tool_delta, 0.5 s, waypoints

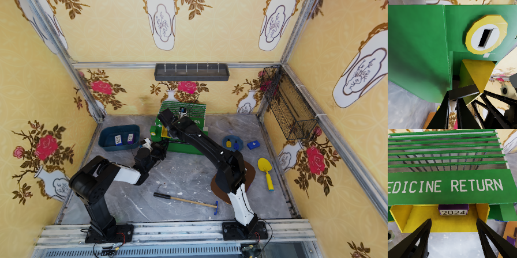R -54 674 550, 8 76 65, 99 1 -14, 80. L -142 746 536, 47 8 88, 2 -100 8, 12. Camera 895, 1 77 64, 100 -1 0

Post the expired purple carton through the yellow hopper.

R505500470501500498501 L500500500500500500497
